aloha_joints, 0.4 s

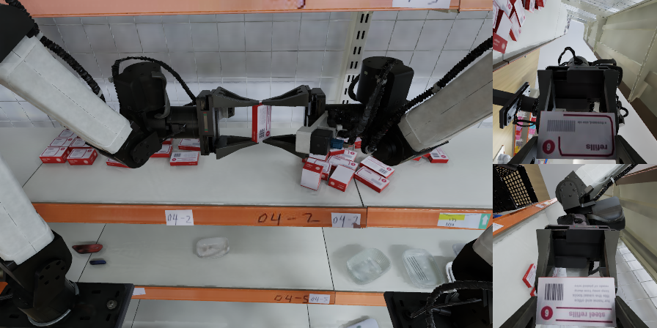R joints 26 92 31 57 -62 -78, 249 -20 186, 2 100 -3, 27 3 96, 64. L joints -28 95 31 64 62 -106, 246 10 186, 0 -100 0, 28 0 96, 64. Camera -178 -6 473, 74 5 -67, 4 -100 -3
[-0.497, 1.663, 0.542, 1.114, 1.074, -1.851, 0.69, 0.459, 1.608, 0.541, 0.996, -1.088, -1.364, 0.68]

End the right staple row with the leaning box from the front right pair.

[-0.497, 1.663, 0.542, 1.114, 1.074, -1.851, 0.54, 0.459, 1.608, 0.541, 0.996, -1.088, -1.364, 0.57]
